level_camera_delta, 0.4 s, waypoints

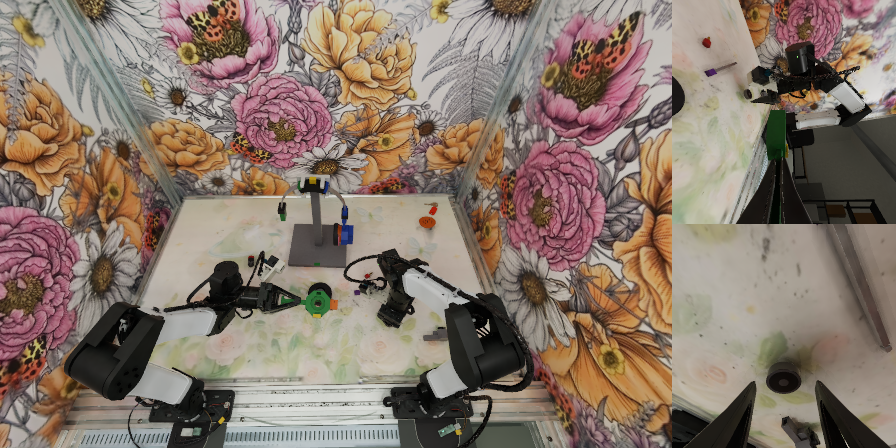R 167 851 361, 0 100 0, 55 0 83, 61. L -109 729 348, 99 10 -4, 8 -96 -26, 7. Camera 887, 0 77 64, 100 0 0

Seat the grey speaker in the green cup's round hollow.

R500508498500500500501 L500500500500500500493
